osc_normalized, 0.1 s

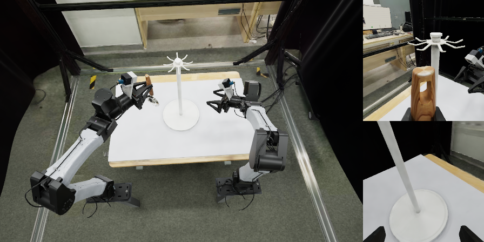R 381 -208 209, 45 84 -30, 84 -51 -17, 80. L 344 73 375, 67 -74 -3, -74 -67 -1, 23. Camera -151 -49 997, 47 0 -88, -5 -100 -2

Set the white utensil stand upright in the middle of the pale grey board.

[-0.033, -0.067, 0.043, -0.031, 0.041, -0.052, -0.69, -0.007, -0.069, 0.017, 0.000, -0.005, -0.026, 1.00]
